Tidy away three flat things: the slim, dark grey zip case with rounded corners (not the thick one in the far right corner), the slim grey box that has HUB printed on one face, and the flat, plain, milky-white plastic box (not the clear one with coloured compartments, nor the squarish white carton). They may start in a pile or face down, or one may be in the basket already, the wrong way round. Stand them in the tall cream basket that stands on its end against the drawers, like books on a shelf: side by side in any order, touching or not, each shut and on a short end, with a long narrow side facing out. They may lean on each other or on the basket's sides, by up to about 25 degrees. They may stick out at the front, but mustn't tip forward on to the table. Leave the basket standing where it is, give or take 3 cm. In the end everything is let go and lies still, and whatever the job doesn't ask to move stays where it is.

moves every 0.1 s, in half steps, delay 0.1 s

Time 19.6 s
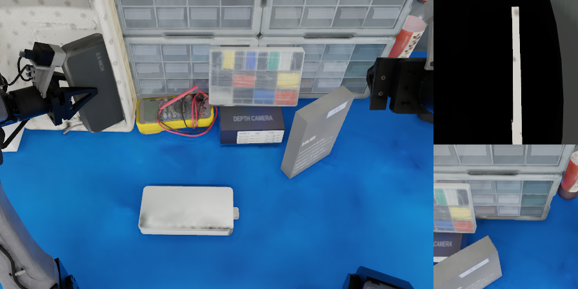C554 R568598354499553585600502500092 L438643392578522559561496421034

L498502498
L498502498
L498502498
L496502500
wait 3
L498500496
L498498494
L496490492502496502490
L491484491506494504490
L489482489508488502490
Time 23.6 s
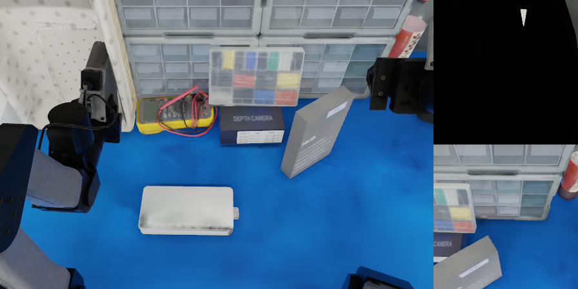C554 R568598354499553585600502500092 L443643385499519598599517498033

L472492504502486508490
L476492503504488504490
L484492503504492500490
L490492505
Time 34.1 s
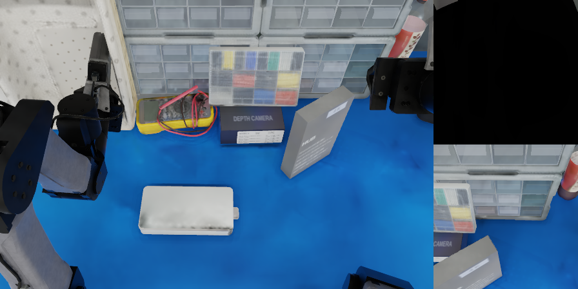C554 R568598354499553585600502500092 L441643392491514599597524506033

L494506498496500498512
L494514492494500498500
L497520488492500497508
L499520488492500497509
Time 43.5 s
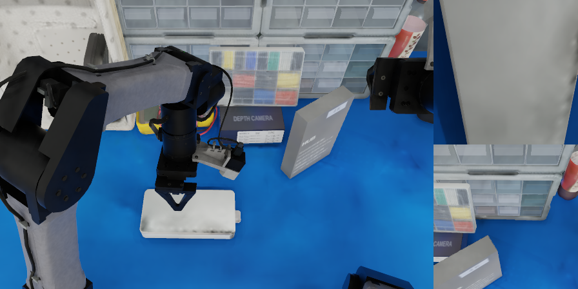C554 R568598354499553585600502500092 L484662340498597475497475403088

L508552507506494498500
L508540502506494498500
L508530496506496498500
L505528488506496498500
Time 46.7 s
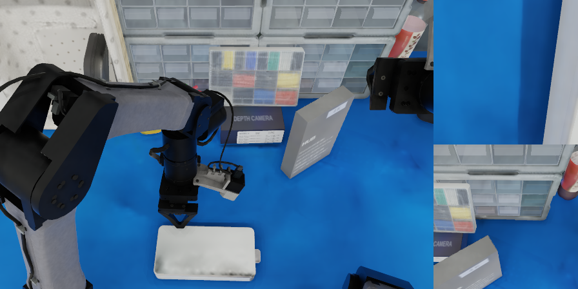C554 R568598354499553585600502500092 L484671335499598480497480402077

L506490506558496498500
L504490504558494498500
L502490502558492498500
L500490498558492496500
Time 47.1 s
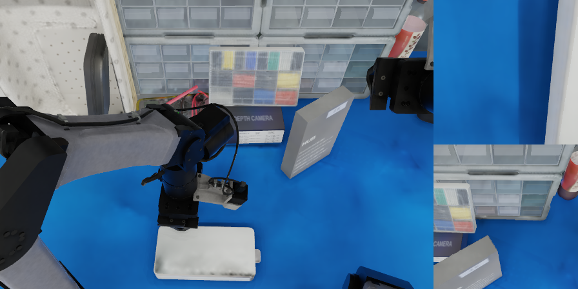C554 R568598354499553585600502500092 L485668333501600508494508400075

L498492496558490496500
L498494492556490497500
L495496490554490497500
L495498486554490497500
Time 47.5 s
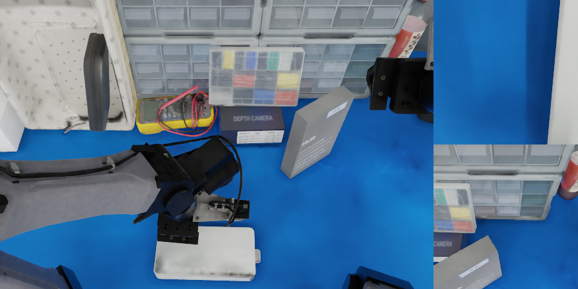C554 R568598354499553585600502500092 L485665332502593538494538408075

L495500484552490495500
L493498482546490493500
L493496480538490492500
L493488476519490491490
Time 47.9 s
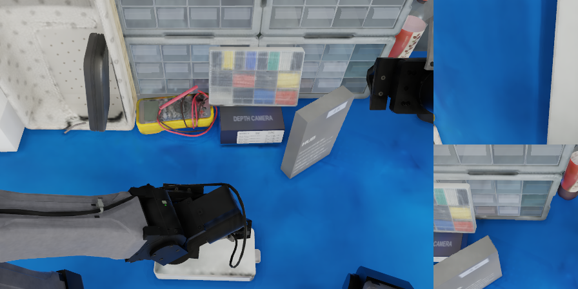C554 R568598354499553585600502500092 L486662330501578563493562422075

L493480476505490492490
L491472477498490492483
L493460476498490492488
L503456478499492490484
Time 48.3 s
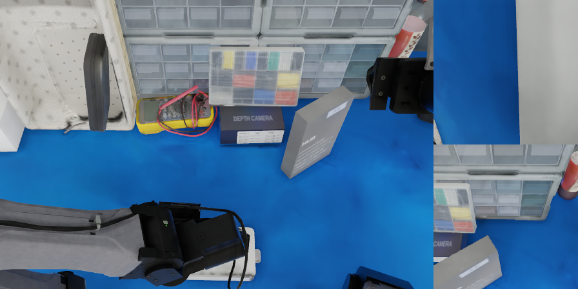C554 R568598354499553585600502500092 L484663324500578563493563422057

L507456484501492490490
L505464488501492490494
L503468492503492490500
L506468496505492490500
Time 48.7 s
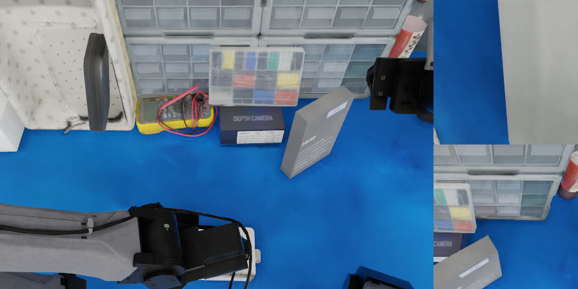C554 R568598354499553585600502500092 L484660320500580560493560420044

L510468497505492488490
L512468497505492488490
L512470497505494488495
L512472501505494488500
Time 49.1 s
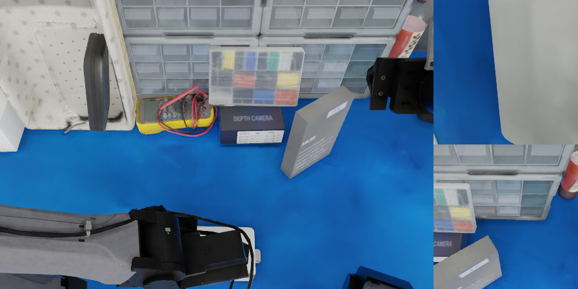C554 R568598354499553585600502500092 L483659317499581558493558419034

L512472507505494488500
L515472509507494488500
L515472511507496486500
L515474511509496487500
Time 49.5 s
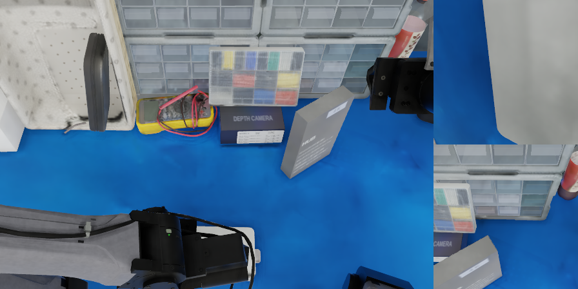C554 R568598354499553585600502500092 L483659316498582557493557418034

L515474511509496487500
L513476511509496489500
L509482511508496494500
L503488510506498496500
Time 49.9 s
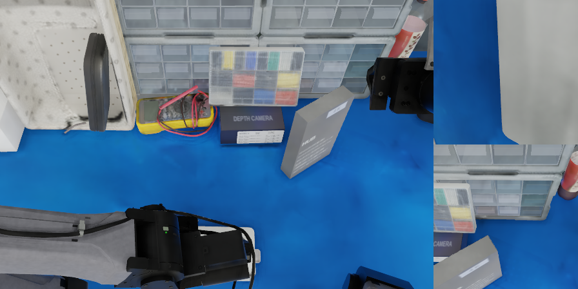C554 R568598354499553585600502500092 L485657317501581558497558419034

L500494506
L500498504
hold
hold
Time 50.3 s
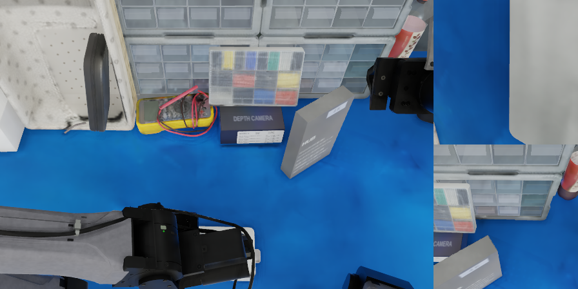C554 R568598354499553585600502500092 L485656317502580560498560420034

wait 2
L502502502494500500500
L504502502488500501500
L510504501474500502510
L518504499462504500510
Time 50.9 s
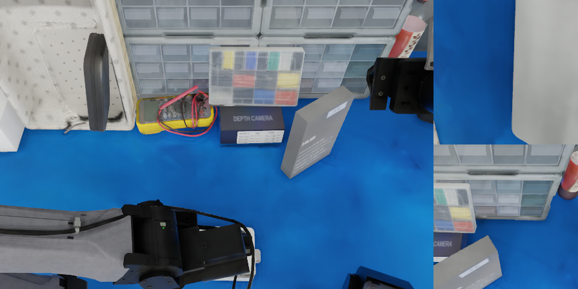C554 R568598354499553585600502500092 L485655319501581559500559419036

L522508495450506503514
L521514489444510505509
L519518483440512506512
L519520479438514506508
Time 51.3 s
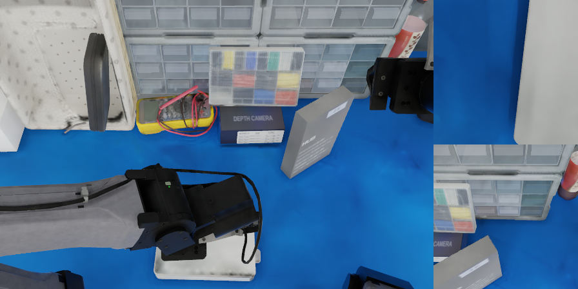C554 R568598354499553585600502500092 L488654322501590544505544410054

L518522475436514504512
L518524473434514502508
L518524471434514500512
L516522469438514500509
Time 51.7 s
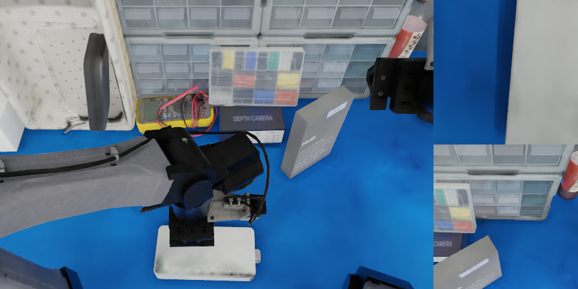C554 R568598354499553585600502500092 L490656324499598521504521402069

L514518467448514499505
L512516467450512499508
L512516467450510499507
L510514471454508499500
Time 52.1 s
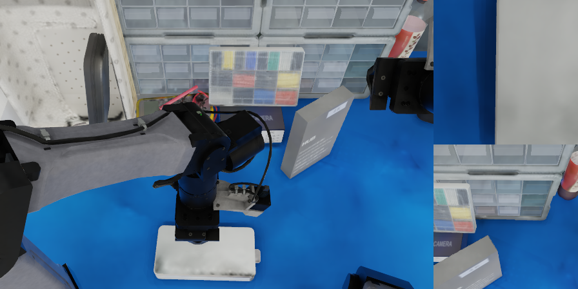C554 R568598354499553585600502500092 L493658324499600501502501400081

L508512469458508499500
L506508468460506498500
L504506470468506498500
L500506470474506498500
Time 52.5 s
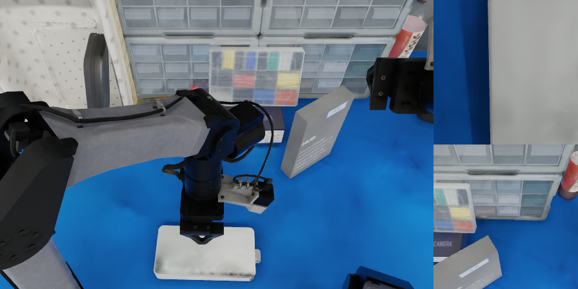C554 R568598354499553585600502500092 L494659324499599488501488401082

L496504468478506497500
L496504470480504499500
L496504472480502499500
L496504472480502499500
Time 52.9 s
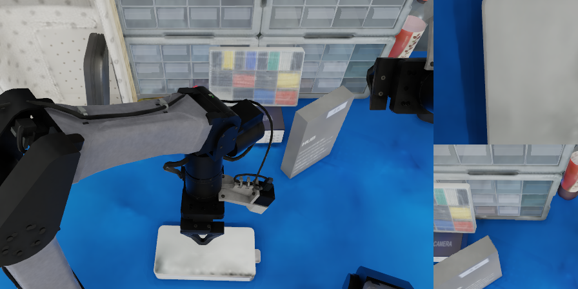C554 R568598354499553585600502500092 L495659323500599485500485401082

L497504476484502501500
L499502484488502501500
L499500490494502500500
L502500496
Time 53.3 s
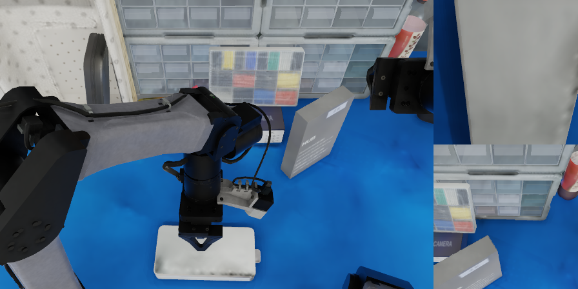C554 R568598354499553585600502500092 L494660320499598478499478402082

hold
hold
hold
L500514502502500500505
L500530500502500500505
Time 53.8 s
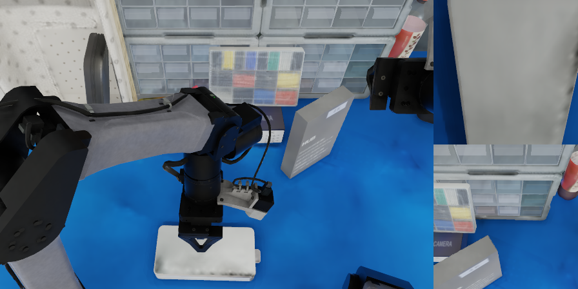C554 R568598354499553585600502500092 L494660320500597477499477403083

L500548498
L500560498
L500562498
L504544504
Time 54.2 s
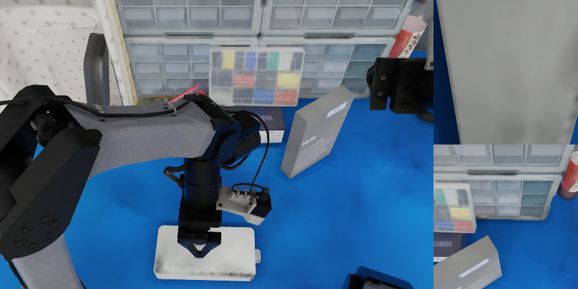C554 R568598354499553585600502500092 L493664319498597476499476403087

L508534498506500496500
L507526492504500496500
L503528484
L503526482
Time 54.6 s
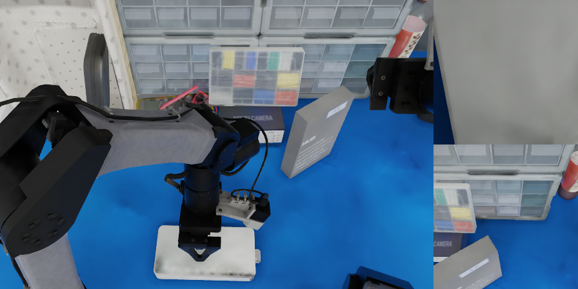C554 R568598354499553585600502500092 L493668319499597476499476403087

L503526482
L505522486504496498500
L505522492504496496500
L506522496506496496500
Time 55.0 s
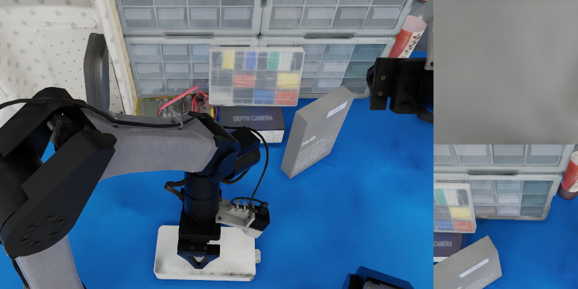C554 R568598354499553585600502500092 L493670316498597476497476403087

L504520496504496496500
L504516496
L504514498
L504512498
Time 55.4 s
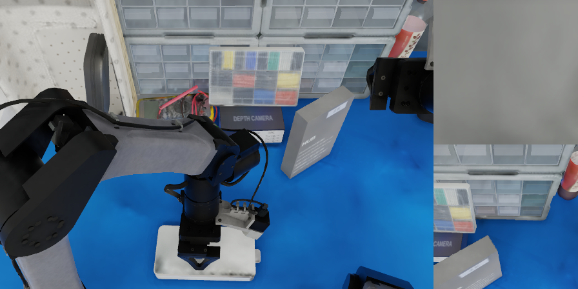C554 R568598354499553585600502500092 L493671316499597476498476403087

L504512496
L504512496
L504512498
L504512498
L504512498
L504512498
L504512498
L504512498
L504512498
L504512498
L504512498
L504512498
L504512498
L504512498
L504510496508498498493
L504508496512498497493
L504502494528498498491
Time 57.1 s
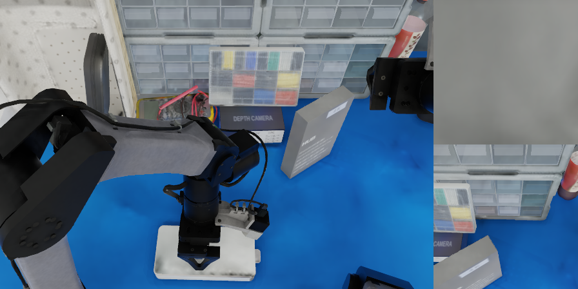C554 R568598354499553585600502500092 L493671316499597476498476403083

L504496496540498500494
L504492494552498499494
L503494492554498499500
L503494490554498499500
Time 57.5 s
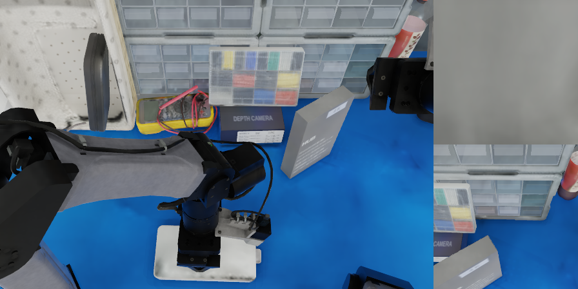C554 R568598354499553585600502500092 L493669314500600496498496400078

L503496490554498499500
L501498488554498497500
L499498486554498497500
L499500486554498497500
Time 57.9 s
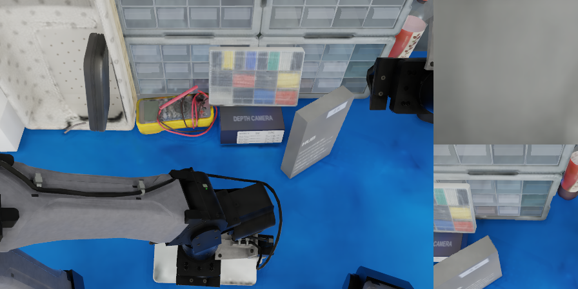C554 R568598354499553585600502500092 L493665312500597524497524403078

L499502486554498497500
L499504486554498497500
L501504486554498497500
L501502486548498497495
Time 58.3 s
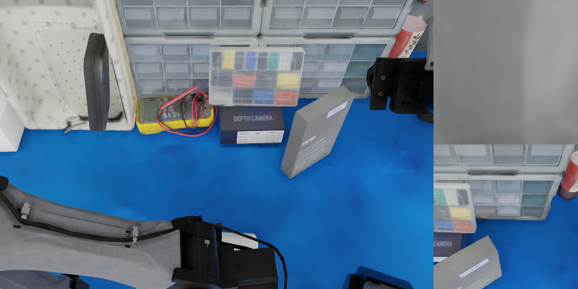C554 R568598354499553585600502500092 L493663309501586550497550414078

L501498488542498497506
L501488488526498496490
L501480486512498497490
L503474478500496496480
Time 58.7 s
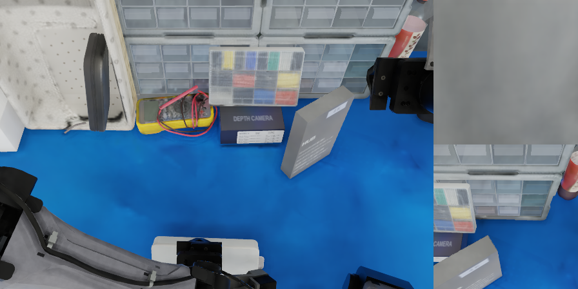C554 R568598354499553585600502500092 L493661306501575566496566425071

L504472468492496497485
L504476462490498497482
L504484462488498497489
L504488464486496495494
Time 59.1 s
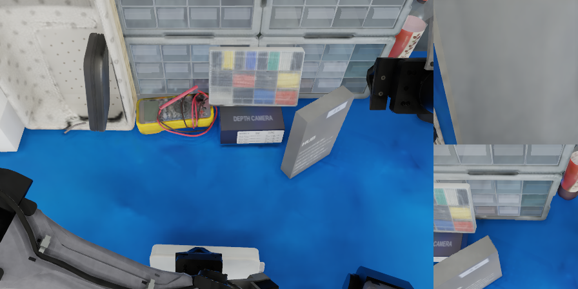C554 R568598354499553585600502500092 L493657304501574568496567426047

L504492466486496495500
L504494472488496495500
L504494472488498495490
L504492472488498497490
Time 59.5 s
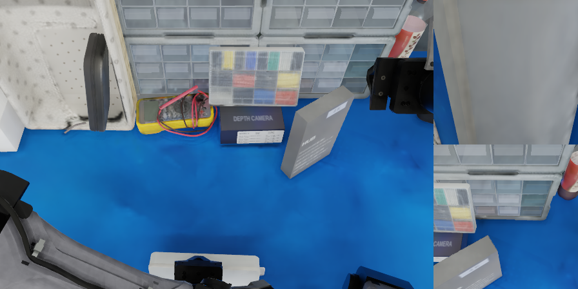C554 R568598354499553585600502500092 L493656301501576565496565424042

L504494472488498497494
L505498476488496495500
L505500484492496495500
L505500488492496495500
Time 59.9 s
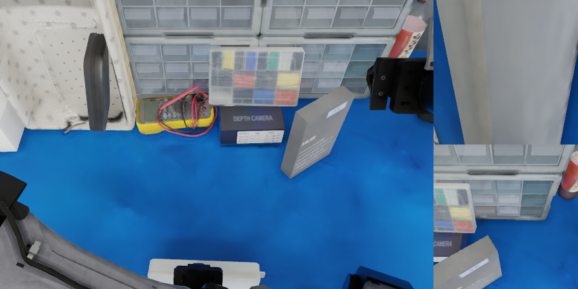C554 R568598354499553585600502500092 L493656298501577564496564423035

L505500488492498497500
L505500488492498497500
L505500490494498496500
L505500490494498496500
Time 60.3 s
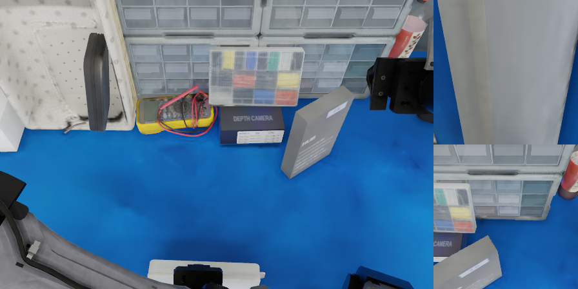C554 R568598354499553585600502500092 L493656298501577563497563423035

L505500492
L504500494
L504500496
L504500496
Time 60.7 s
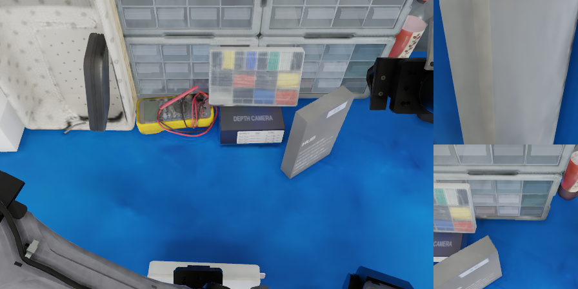C554 R568598354499553585600502500092 L493655297500579562498562421035

L504502498
L504502498
L504502500
L504502500
L504502500
L502498500
L502494502
L502488504500502500505
L502482506502502500505
L505476516502502498515
